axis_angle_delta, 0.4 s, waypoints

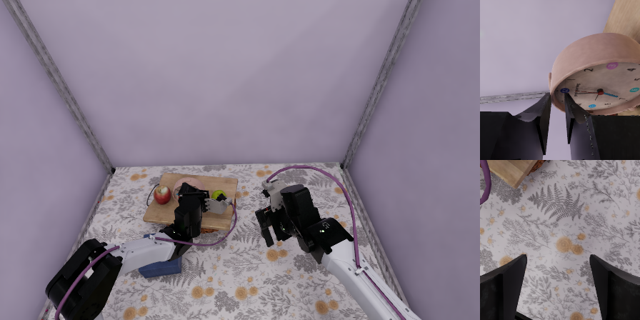R 299 -162 224, 64 35 -69, 48 -88 0, 76. L 468 126 210, 99 3 -13, -13 -1 -99, 16. Camera -75 -62 885, 71 0 -71, -2 -100 -1

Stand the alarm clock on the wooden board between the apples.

right position: 0.0 0.0 0.0; rotation: 0.44 -0.90 -0.02 0.1
left position: 0.0 -0.2 0.2; rotation: -0.57 0.08 -0.82 0.8; gripper: 3.0
